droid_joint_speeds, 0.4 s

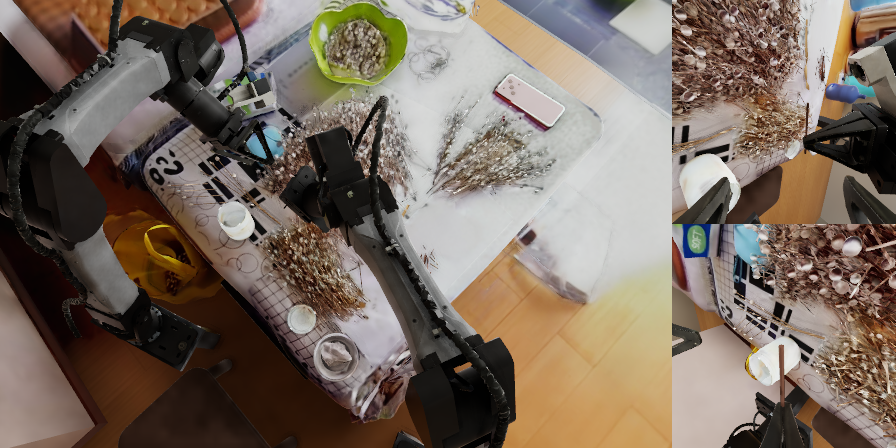R joints 48 123 108 -42 -24 61, 311 138 145, 3 64 -77, -10 -77 -64, 1. L joints 5 110 97 -85 45 16, 344 220 182, -4 -71 -70, -12 -69 71, 80. Camera 95 -54 786, 31 15 -94, 43 -90 0

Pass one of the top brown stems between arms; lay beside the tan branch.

[0.00, 0.00, 0.00, 0.00, 0.00, 0.01, 1.00, -0.08, 0.04, 0.01, 0.12, 0.05, -0.16, 0.14]
